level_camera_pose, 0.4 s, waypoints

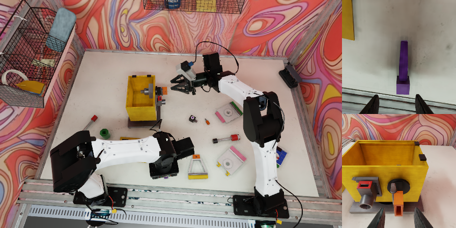R 8 710 531, -97 26 -3, -3 0 100, 34. L -30 814 179, -1 99 -12, 99 3 16, 44. Camera 853, 0 88 48, 100 0 0
R502678383403526497497500600034 L493703295499599488599503516044

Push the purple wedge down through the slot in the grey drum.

L494709295502599489599500516045
